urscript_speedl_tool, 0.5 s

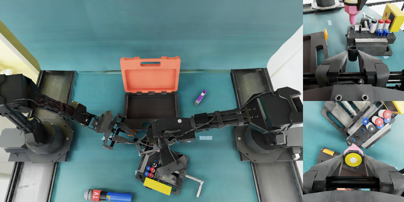R 13 724 155, 1 100 1, -91 1 -42, 42. L -89 792 193, 90 30 -32, -34 1 -94, 21. Camera 873, -2 91 42, 100 2 0

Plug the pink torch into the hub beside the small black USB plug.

speedl(in_tool([0.000, 0.000, 0.003, 0.00, 0.00, 0.00]), a=5) # right
rq_move(255) # right
speedl(in_tool([0.000, 0.000, 0.000, 0.00, 0.00, 0.00]), a=5) # left
rq_move(255) # left
